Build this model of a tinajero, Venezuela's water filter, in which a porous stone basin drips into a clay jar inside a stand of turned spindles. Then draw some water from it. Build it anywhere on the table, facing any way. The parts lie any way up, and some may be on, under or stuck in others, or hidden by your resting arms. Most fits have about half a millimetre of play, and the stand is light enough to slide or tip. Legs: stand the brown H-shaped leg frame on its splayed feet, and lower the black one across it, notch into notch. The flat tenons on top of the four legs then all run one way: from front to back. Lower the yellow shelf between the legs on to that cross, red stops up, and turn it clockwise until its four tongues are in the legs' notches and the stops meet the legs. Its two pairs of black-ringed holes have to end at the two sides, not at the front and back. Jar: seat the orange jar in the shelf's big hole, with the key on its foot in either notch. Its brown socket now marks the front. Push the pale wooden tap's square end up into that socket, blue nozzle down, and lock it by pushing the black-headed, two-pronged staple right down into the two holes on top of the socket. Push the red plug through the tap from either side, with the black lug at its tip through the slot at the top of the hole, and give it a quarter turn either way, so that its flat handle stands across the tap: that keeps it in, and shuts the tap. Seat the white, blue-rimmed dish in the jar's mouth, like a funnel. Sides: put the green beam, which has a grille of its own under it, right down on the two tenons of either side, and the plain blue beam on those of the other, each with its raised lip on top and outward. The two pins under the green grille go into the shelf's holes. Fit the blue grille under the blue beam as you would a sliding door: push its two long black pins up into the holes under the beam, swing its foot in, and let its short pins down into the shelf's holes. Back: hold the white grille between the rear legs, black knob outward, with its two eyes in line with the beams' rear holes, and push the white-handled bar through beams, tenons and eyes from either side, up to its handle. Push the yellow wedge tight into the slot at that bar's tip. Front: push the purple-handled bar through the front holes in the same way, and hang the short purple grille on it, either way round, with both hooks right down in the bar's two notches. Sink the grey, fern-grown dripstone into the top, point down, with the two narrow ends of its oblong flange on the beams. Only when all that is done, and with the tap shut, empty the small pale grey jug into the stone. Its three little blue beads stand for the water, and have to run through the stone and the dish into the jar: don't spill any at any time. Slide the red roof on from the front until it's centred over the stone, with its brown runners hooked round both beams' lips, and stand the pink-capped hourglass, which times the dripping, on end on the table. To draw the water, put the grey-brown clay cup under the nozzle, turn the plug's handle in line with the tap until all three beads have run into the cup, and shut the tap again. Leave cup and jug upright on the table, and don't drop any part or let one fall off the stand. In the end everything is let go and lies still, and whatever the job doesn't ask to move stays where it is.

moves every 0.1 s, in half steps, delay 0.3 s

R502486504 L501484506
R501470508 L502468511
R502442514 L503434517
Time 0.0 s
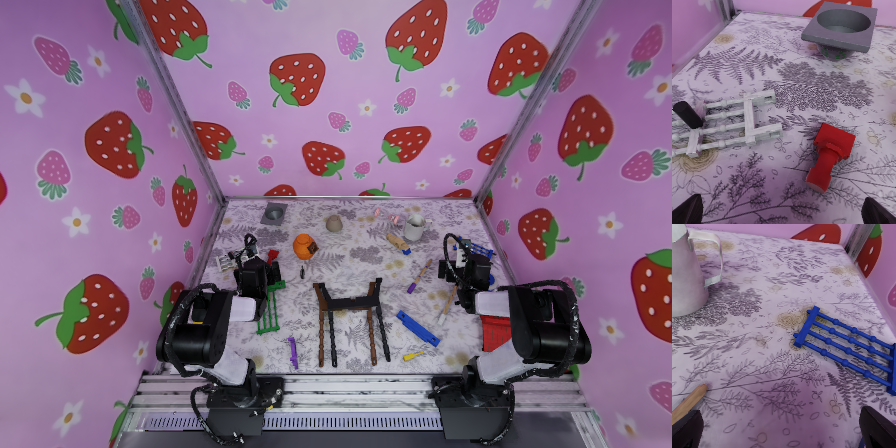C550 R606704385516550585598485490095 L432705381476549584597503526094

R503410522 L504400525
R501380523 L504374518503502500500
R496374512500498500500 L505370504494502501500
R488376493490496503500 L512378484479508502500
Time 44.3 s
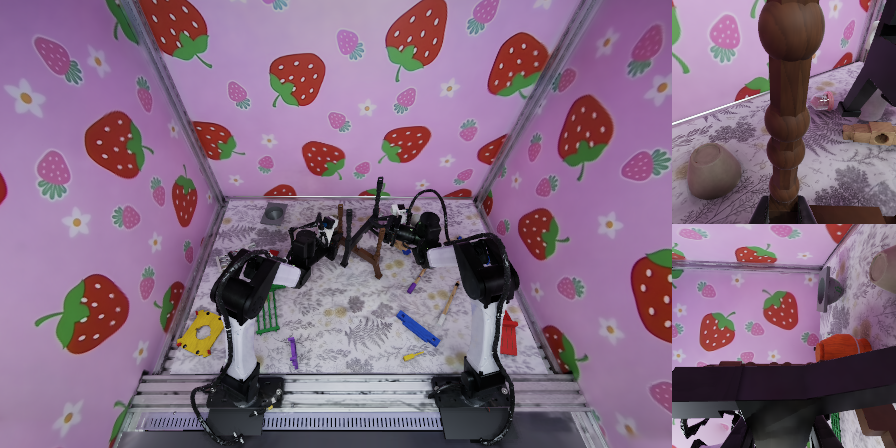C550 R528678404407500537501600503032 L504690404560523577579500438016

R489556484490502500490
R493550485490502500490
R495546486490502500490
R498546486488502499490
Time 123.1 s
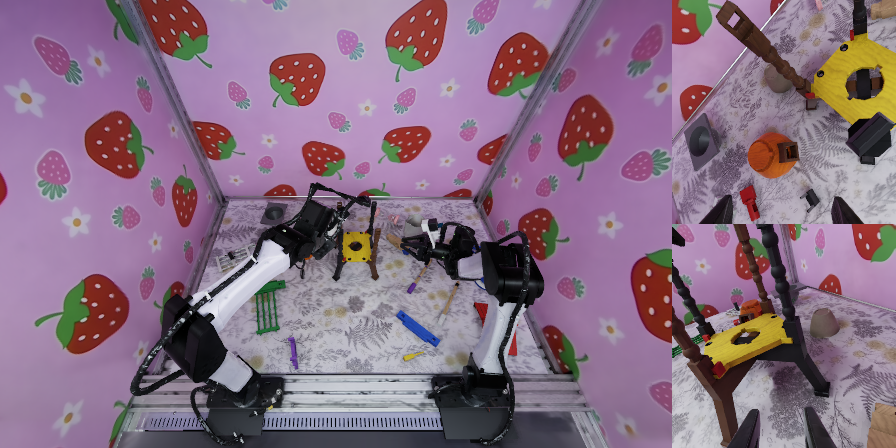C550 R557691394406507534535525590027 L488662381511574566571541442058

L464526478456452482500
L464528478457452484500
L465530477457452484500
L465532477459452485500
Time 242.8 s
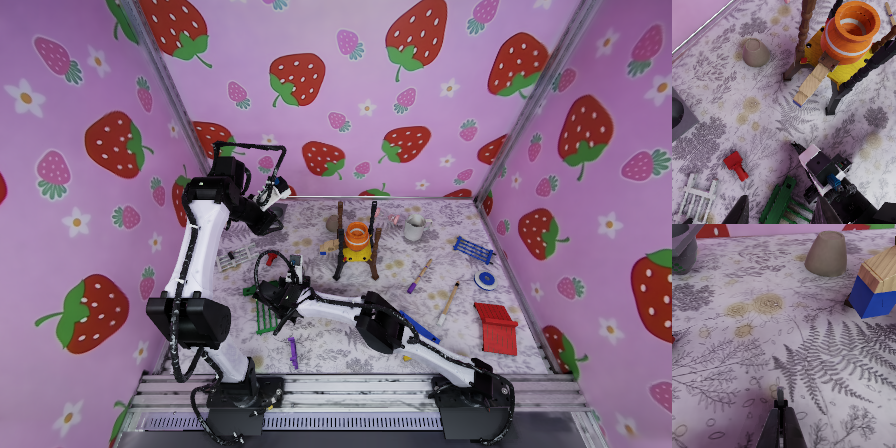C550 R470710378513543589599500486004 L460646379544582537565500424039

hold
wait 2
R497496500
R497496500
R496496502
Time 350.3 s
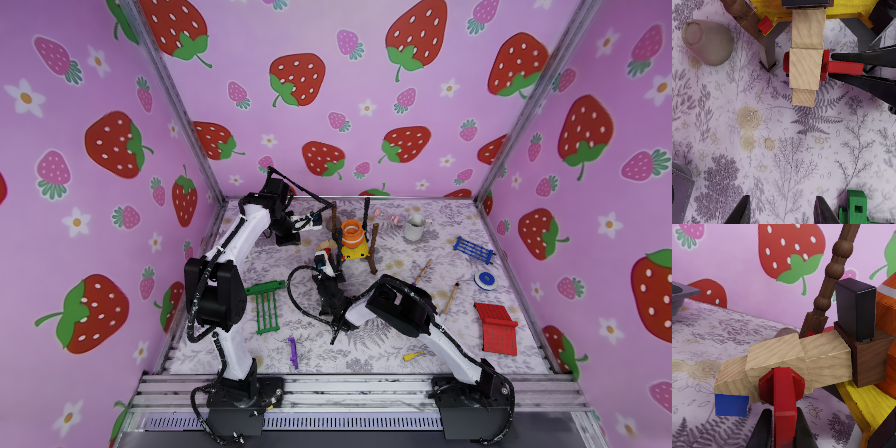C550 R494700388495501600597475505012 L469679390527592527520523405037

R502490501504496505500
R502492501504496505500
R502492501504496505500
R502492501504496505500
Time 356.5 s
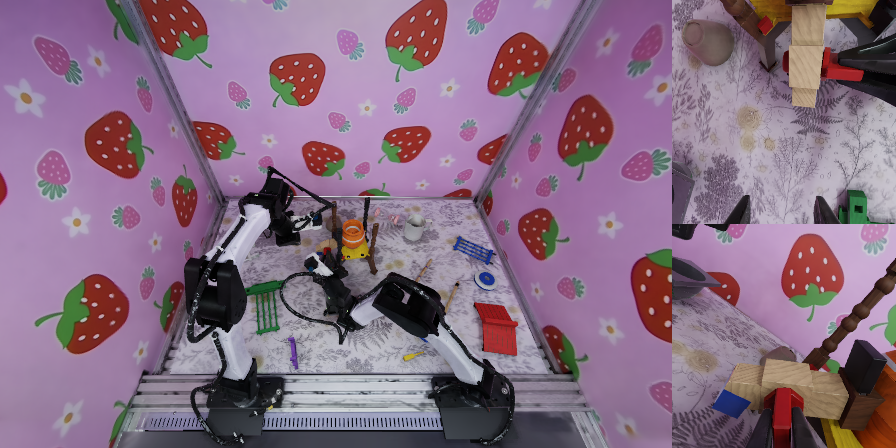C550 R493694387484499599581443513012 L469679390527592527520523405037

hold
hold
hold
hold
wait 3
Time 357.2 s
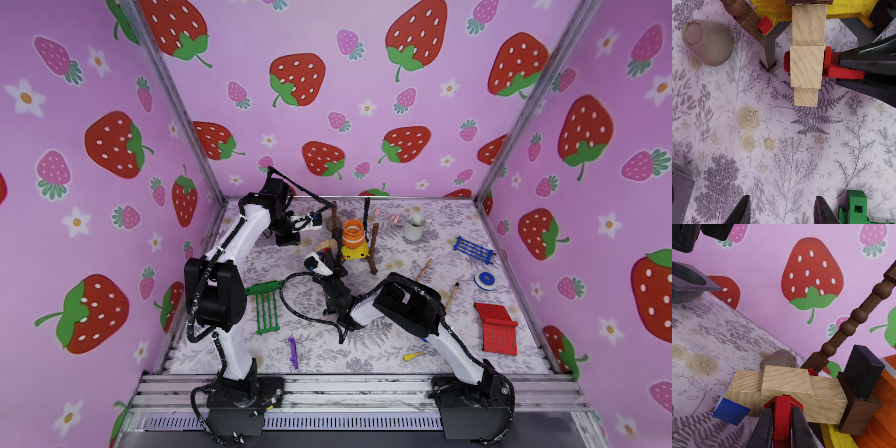C550 R492693387483499599582444513012 L469679390527592527520523405037

R502500501499502504500
R502500501498500509500
R502500501498500513500
R503500502497500515500
R504502501498500516500
R504500501497500518500
R503500500497500518500
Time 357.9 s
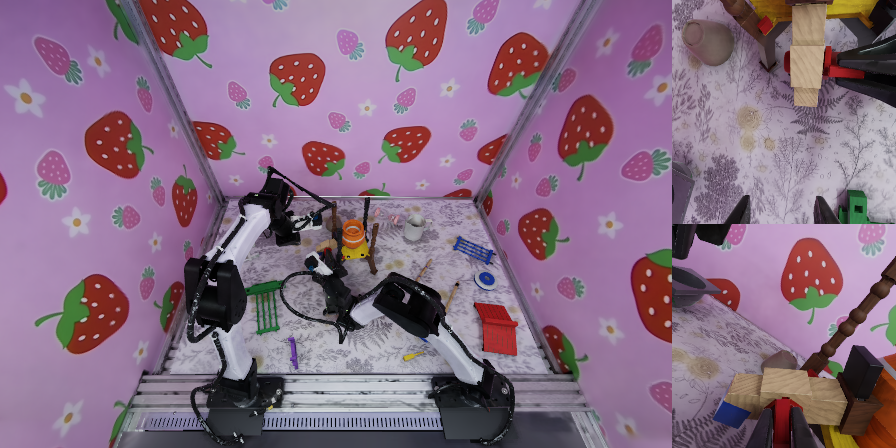C550 R492693387483498599584447513012 L469679390527592527520523405037

R504502501495500516500
R504502501495500516500
R504502501495500516500
R506504502497500515500
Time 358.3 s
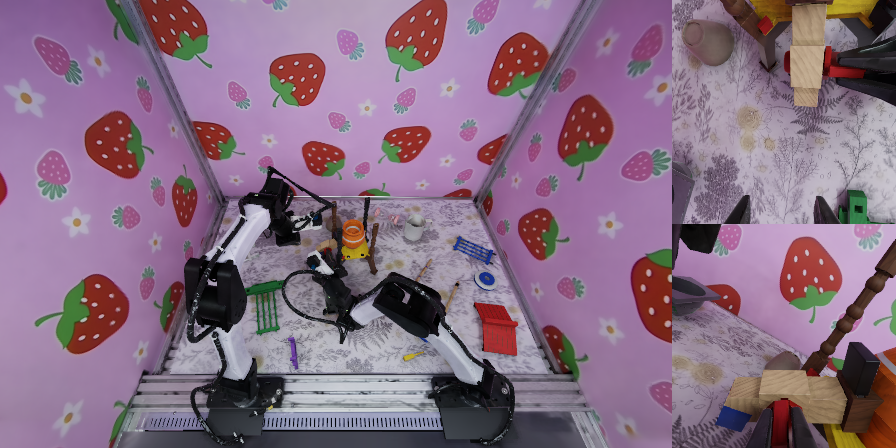C550 R492692387483498599588454514012 L469679390527592527520523405037

R506504502497500515500
R506504502497500515500
R506504502497500515500
R506506502496500512500
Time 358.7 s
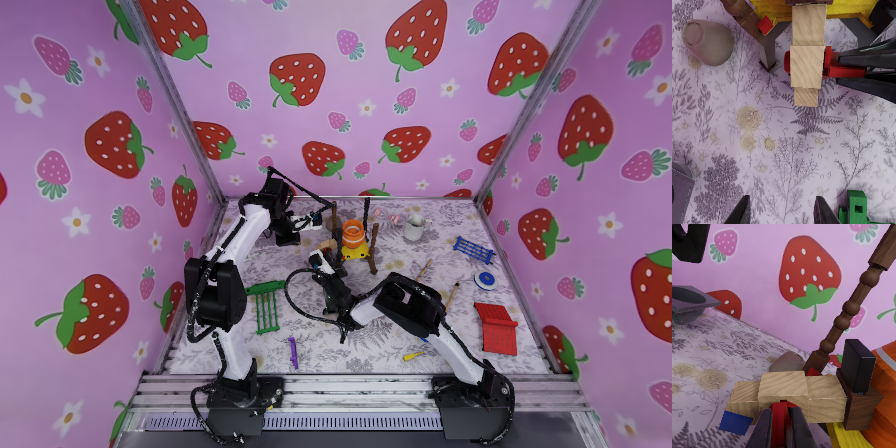C550 R492692387483498599591461514012 L469679390527592527520523405037

R506506502497500508500
R506506502
R506506502
R506506502
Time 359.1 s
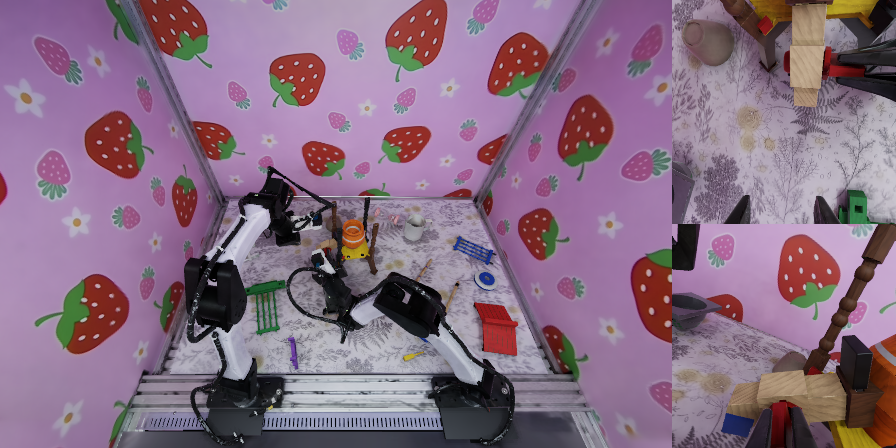C550 R492692387483497599593466515012 L469679390527592527520523405037

R506506502
R504506501
R504506498
R502506497
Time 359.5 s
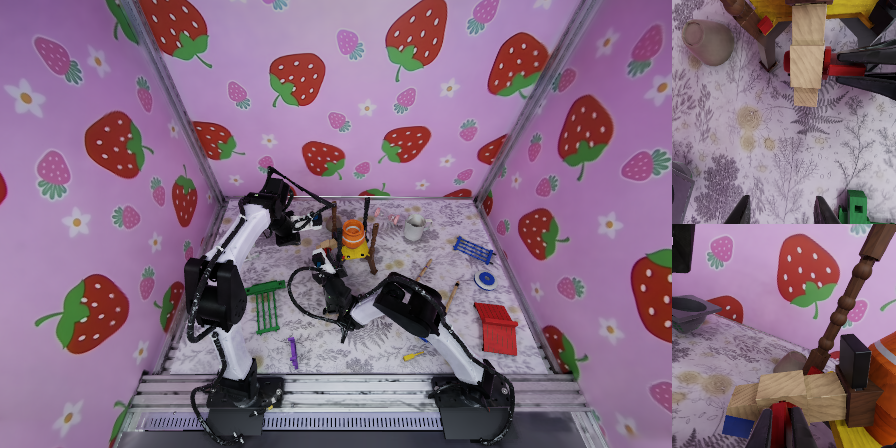C550 R492692387484497599594468515012 L469679390527592527520523405037

R501506498
R501506498
R500504500
R500504500
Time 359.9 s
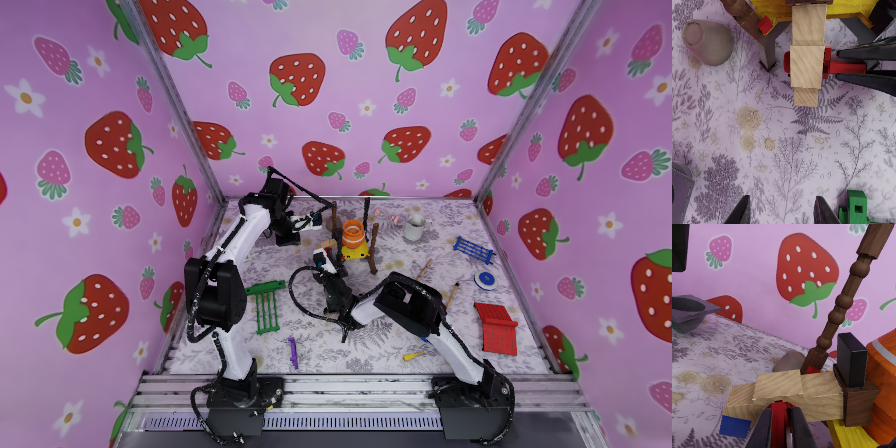C550 R493692387484498599594468515012 L469679390527592527520523405037

hold
hold
R500502500501500498507
R500502500501500498507
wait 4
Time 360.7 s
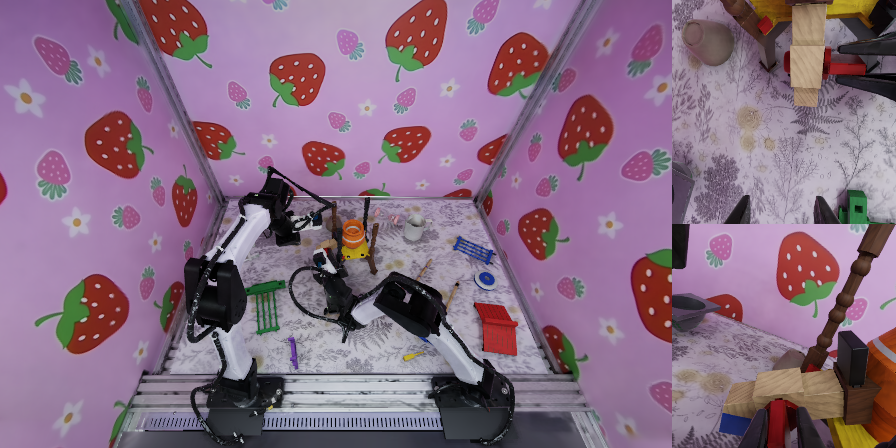C550 R493692387484498599593468515018 L469679390527592527520523405037

R498500489
R498500476499498502500
R500502470
R502498467
R500488466
R500482466502502507500
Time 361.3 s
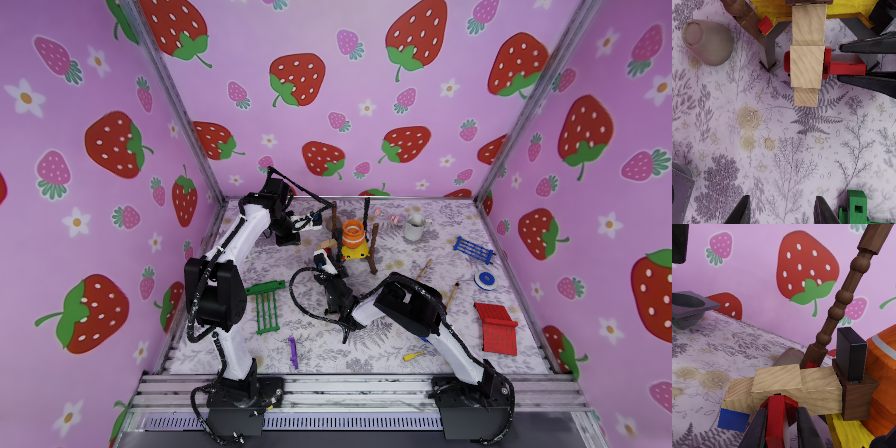C550 R494694386483499599593466516018 L469679390527592527520523405037

R505482459502502507500
R507484453502504507500
R510486446502504504540
R511484441502504504540
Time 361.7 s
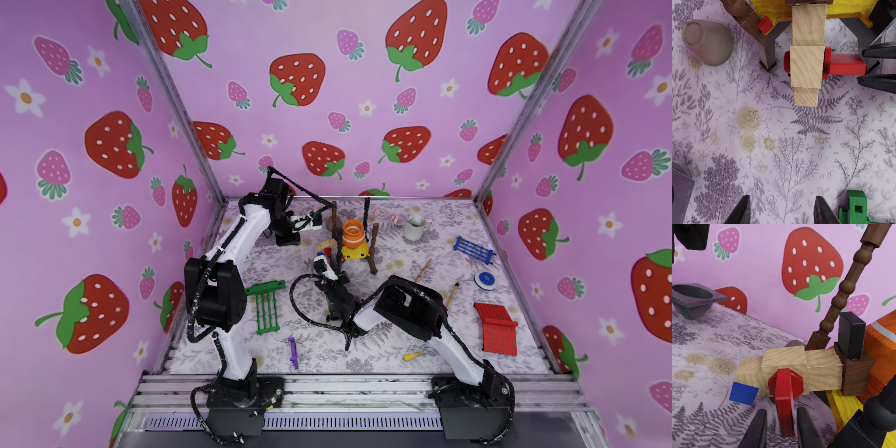C550 R494694381482500598592465517018 L469679390527592527520523405037

R516482427500504500540
R520480418500504497537
R518480439498504499527
R522478439496504489509
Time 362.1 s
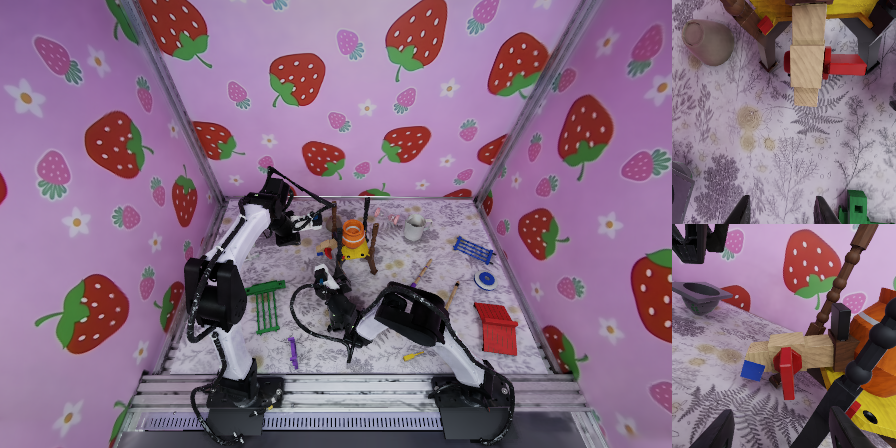C550 R495695372481500598592464518067 L469679390527592527520523405037

R529480437493504480500
R529488440491504476500
R528490446489502467500
R531500458486502458500
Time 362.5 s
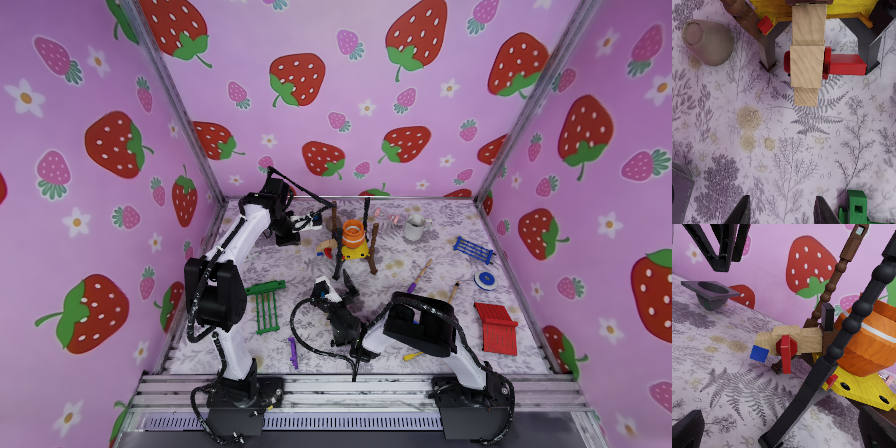C550 R498691361480502598590461519093 L469679390527592527520523405037

R547506477484502448500
R550506490482502444500
R555512503478502442500
R557522510474500441500
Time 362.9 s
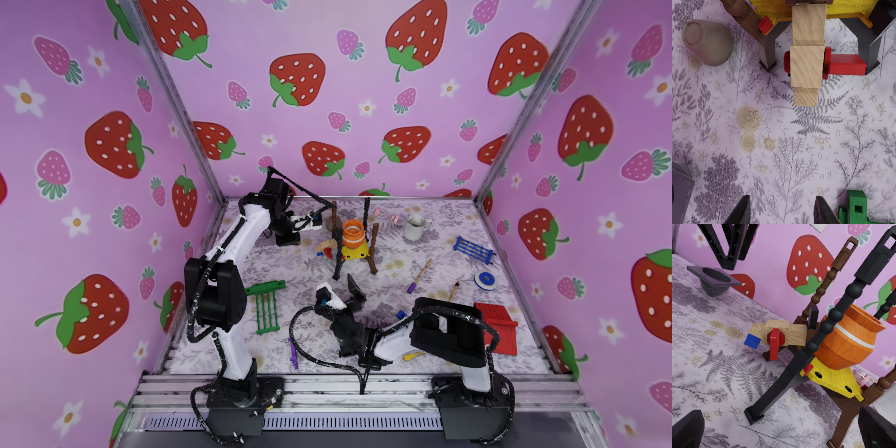C550 R502686354480510597583449522093 L469679390527592527520523405037

R566526519471500441500
R568522523467498443500
R571516525466498448500
R573512526464498451500
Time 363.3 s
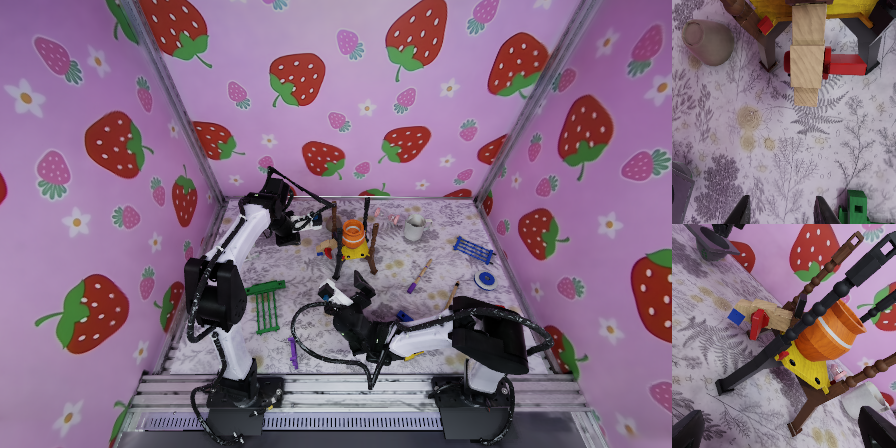C550 R510684355484524596568432528093 L469679390527592527520523405037

R579514524461498452500
R583516522457498454500
R558516508466498465500
R562514503465498467500
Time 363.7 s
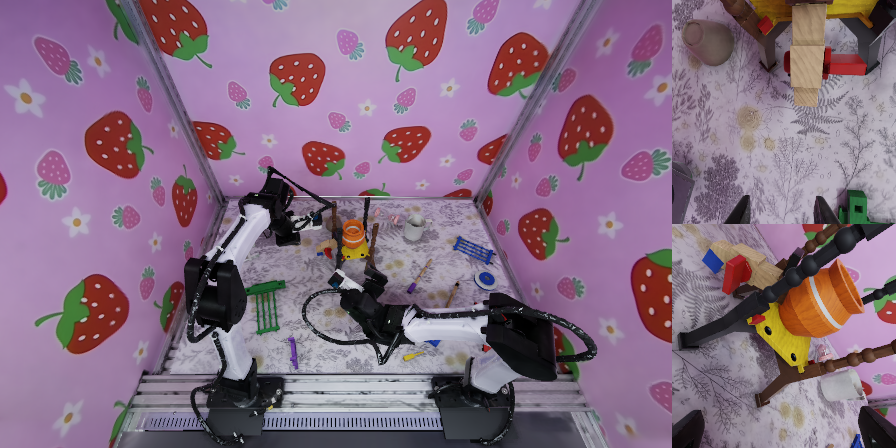C550 R522684361492541591554425538093 L469679390527592527520523405037

R569512504462498467500
R559506504467498473500
R571498508467502478500
R574502505464500478500
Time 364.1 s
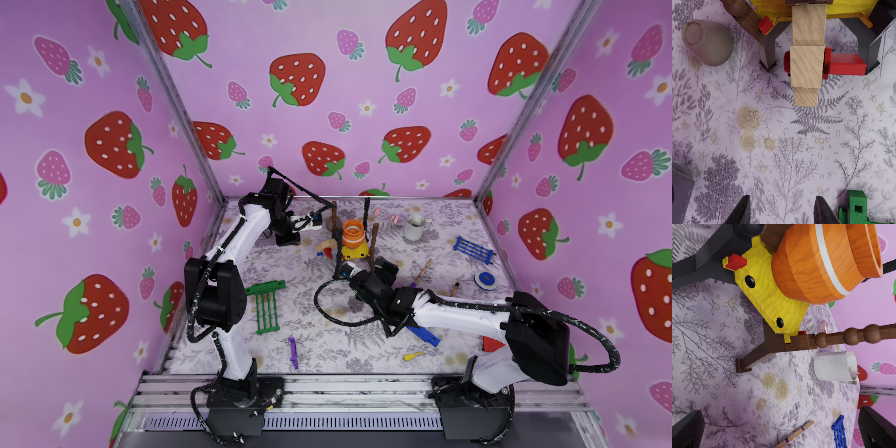C550 R532686364500557583542425551093 L469679390527592527520523405037

R564502500467500481500
R573500502464500481500
R574500497460500483500
R567498497463500486500
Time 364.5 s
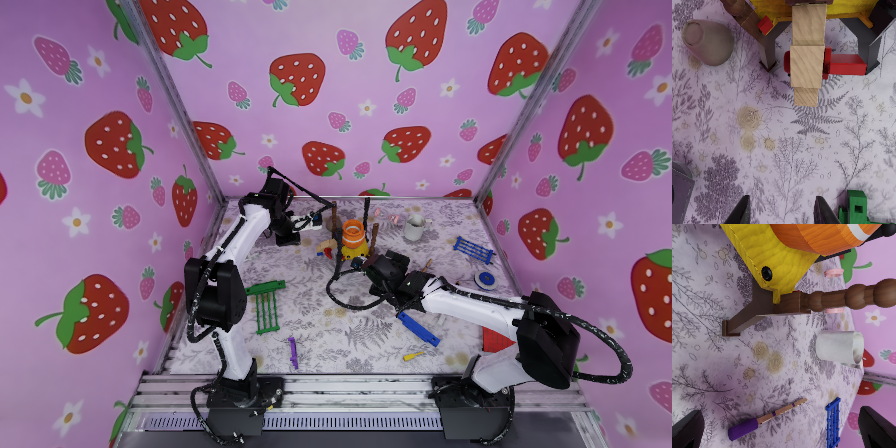C550 R544686368508568573539430560093 L469679390527592527520523405037

R574498495463500490500
R576502491457500491500
R572502491460500493500
R572500493461500496500
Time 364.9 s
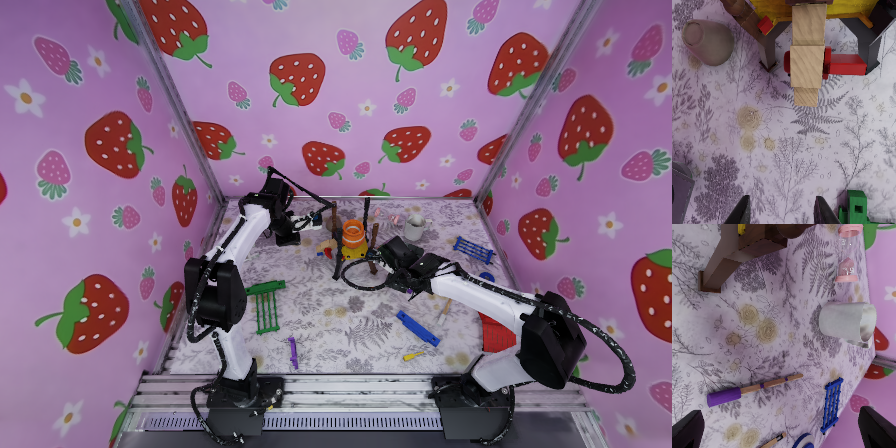C550 R555685370514578561538439569093 L469679390527592527520523405037

R573510492458498496500
R573514492456498495500
R575518493457498498500
R573520492456498502500
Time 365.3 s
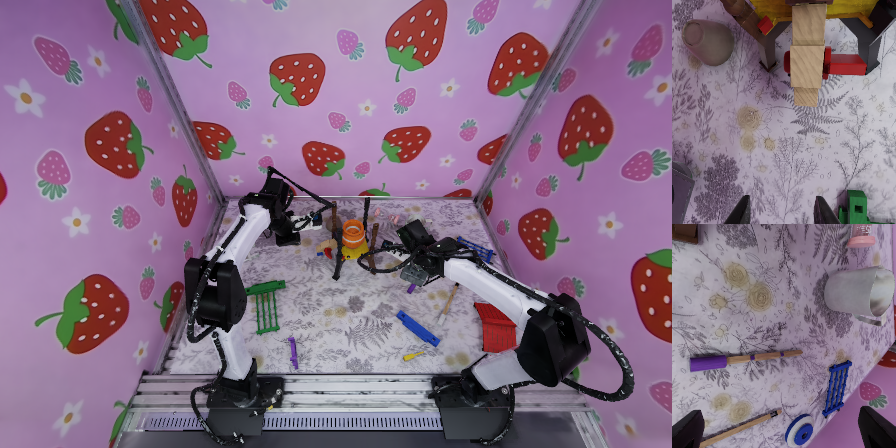C550 R568684372516586549541450576093 L469679390527592527520523405037

R578520493456498505500
R550518490468496503500
R548520488469494505500
R554524488470496507500
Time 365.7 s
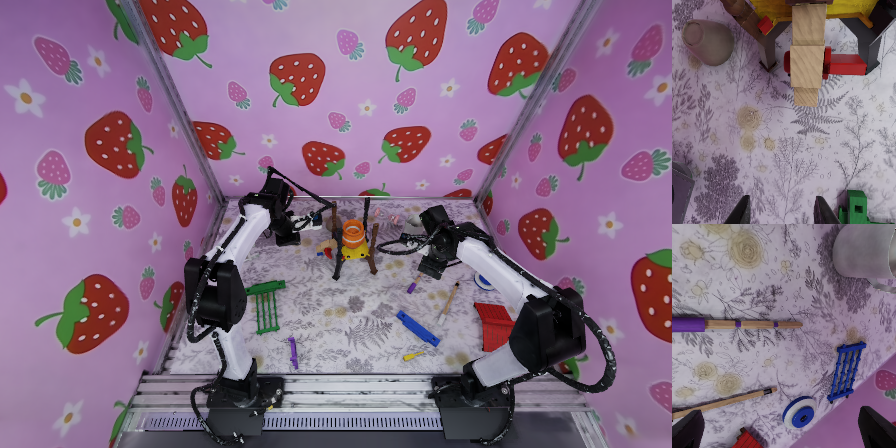C550 R583684375517593534546462580093 L469679390527592527520523405037

R570524497467498511500
R554520495472500507500
R546524492474496508500
R548528488474496508500
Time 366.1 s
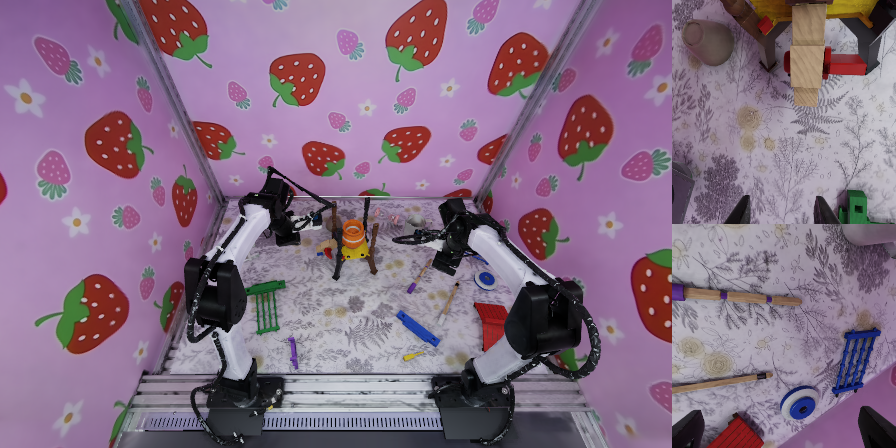C550 R594686376514596525549472582093 L469679390527592527520523405037

R563532492472498511500
R552526491477500508500
R547530487478498509500
R548534486477496511500
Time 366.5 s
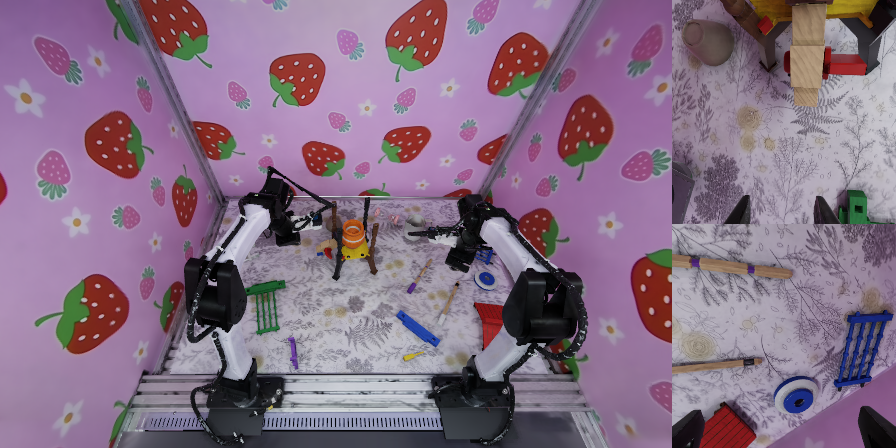C550 R604689378512598517552479583093 L469679390527592527520523405037

R561540488476498512500
R548534486478498509500
R543538479480496510500
R543542479480496510500
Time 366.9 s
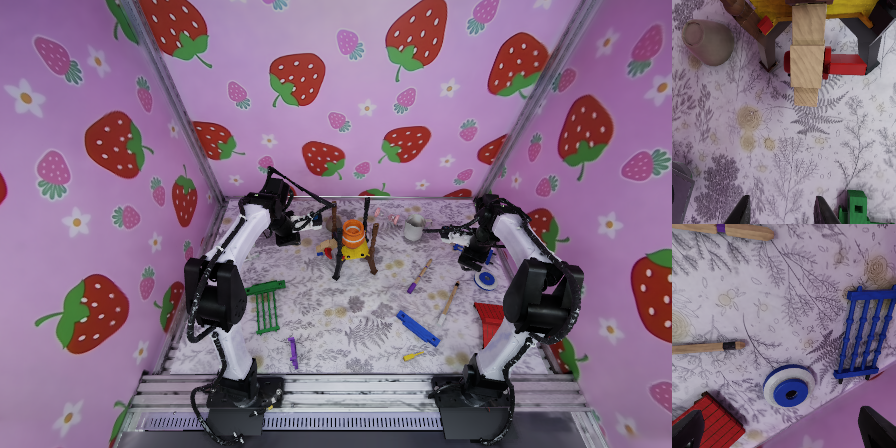C550 R615692379510599512555484582093 L469679390527592527520523405037

R549548481479498512500
R539542481481498509500
R529538481484498508500
R519534481487496508500
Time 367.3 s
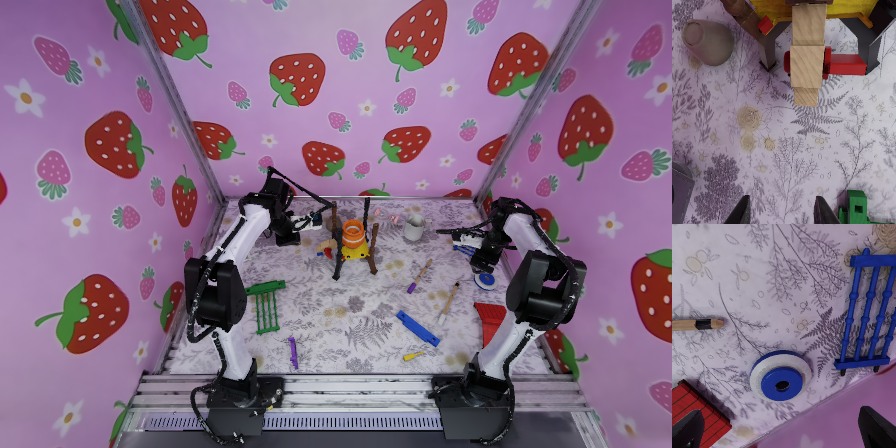C550 R625697378507599507556490582093 L469679390527592527520523405037

R519538481487496508500
R517540480486498509500
R511536478486498509500
R502536477486498509500
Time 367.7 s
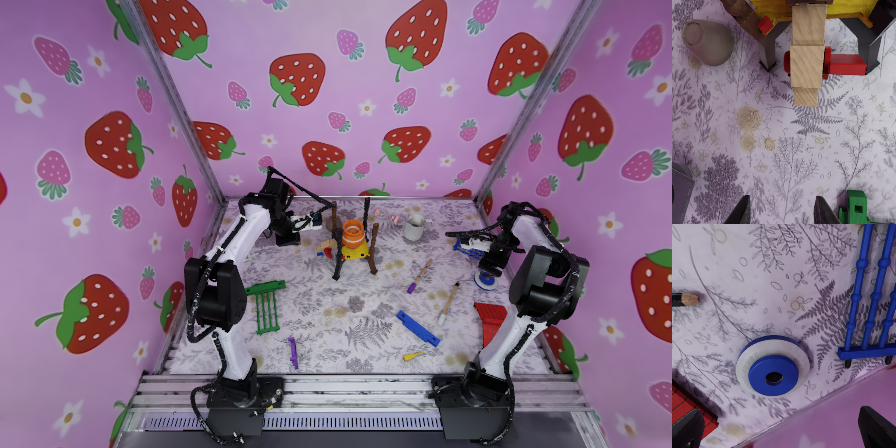C550 R631701377507600505557492582093 L469679390527592527520523405037

R497534478486496509500
R495536476486498509500
R496540472483498510500
R494544471483498510500
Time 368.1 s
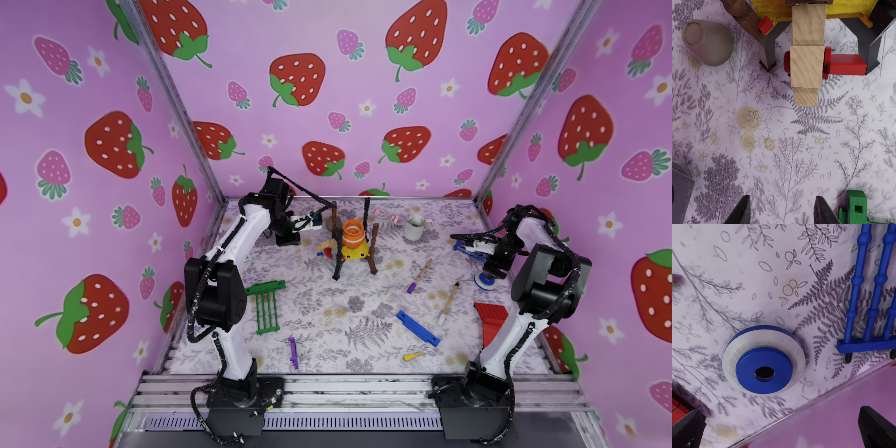C550 R634703376507600505557492582093 L469679390527592527520523405037

R491540471483498510500
R489534472484498508500
R486528475484498508500
R486526475484498508500
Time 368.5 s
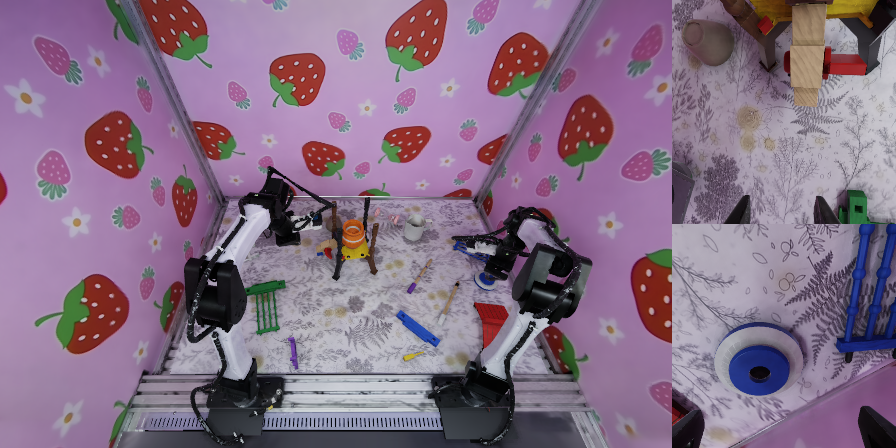C550 R636705376507600505557492582093 L469679390527592527520523405037

R486526475484498508500
R486526475484498508500
R488522476486500509500
R488514479490500507500
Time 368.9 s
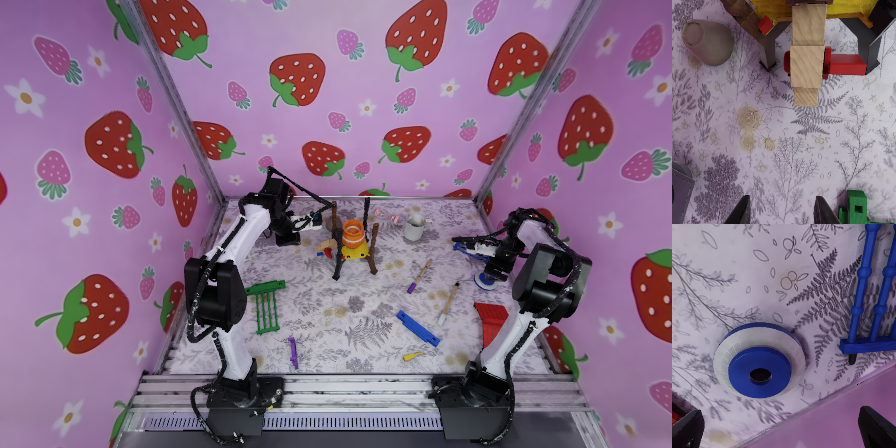C550 R636706376507600504556493582093 L469679390527592527520523405037

R491506486494500505500
R496500492
hold
hold
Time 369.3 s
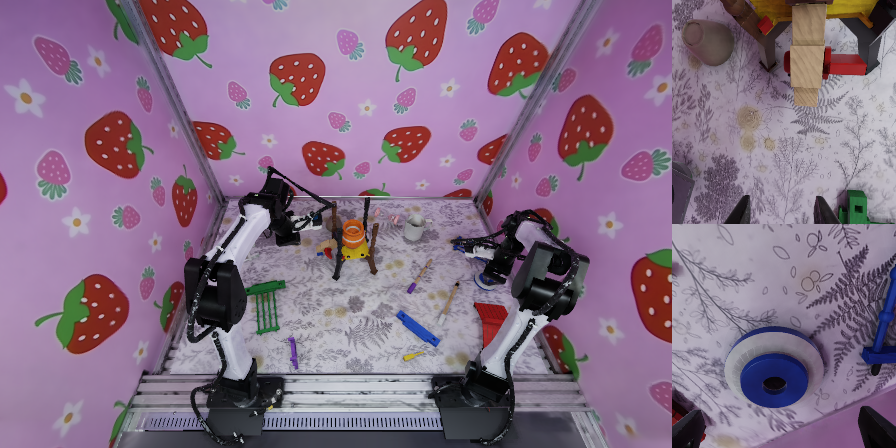C550 R634709373504600498556499583093 L469679390527592527520523405037

hold
hold
R500498503
R500498503
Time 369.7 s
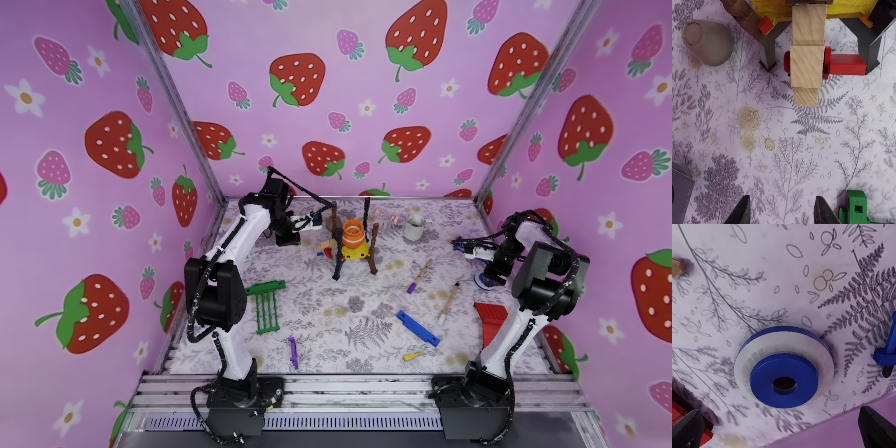C550 R634709372503600498556500583093 L469679390527592527520523405037

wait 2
R500498503
hold
R502512504
R502526507502500501500
R502536507
R500544503
R502540501
R503528502
R502524504
R502524501
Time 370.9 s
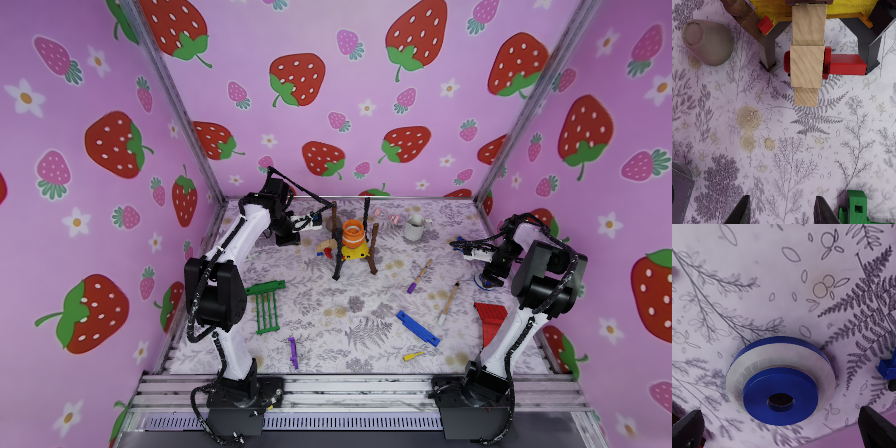C550 R634714373502600498556501583093 L469679390527592527520523405037

R500528500
R501530498
R500526500
R500520500
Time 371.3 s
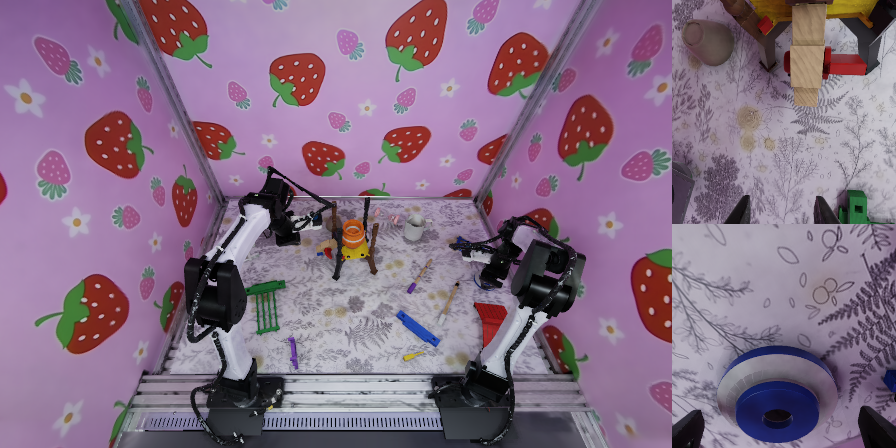C550 R634716373502600498556500583093 L469679390527592527520523405037

R501514498
R500510500
R500510497
R500510497
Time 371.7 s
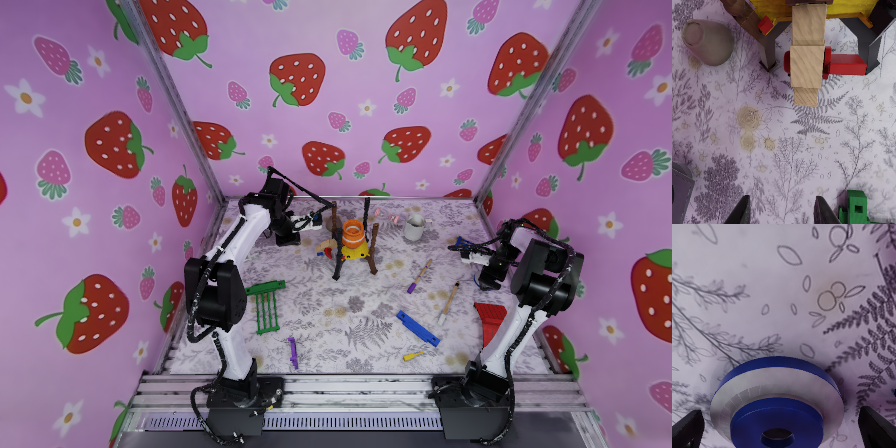C550 R634718373502600499556500583093 L469679390527592527520523405037

R500510497
R500506497
hold
hold
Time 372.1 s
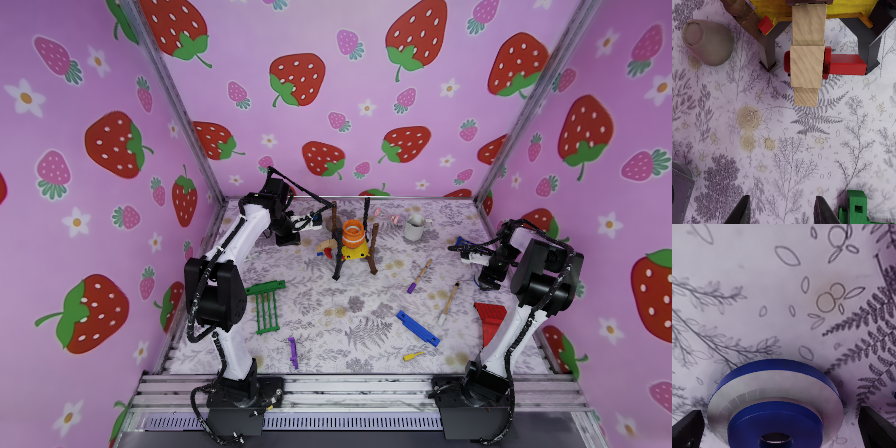C550 R634719373502600498556500583093 L469679390527592527520523405037

R500498500502500501460
R500498500502500501460
R500498500502500501460
R500498500500500500460
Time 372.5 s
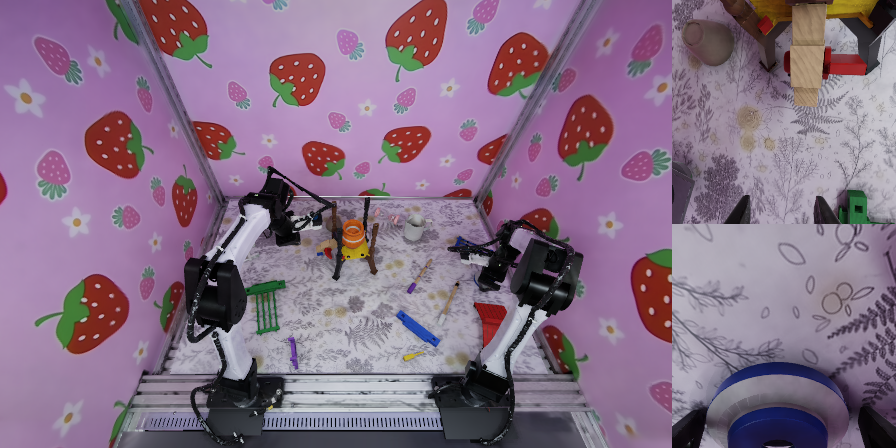C550 R634720373502600498556500583077 L469679390527592527520523405037

R500498500500500500460
hold
hold
hold
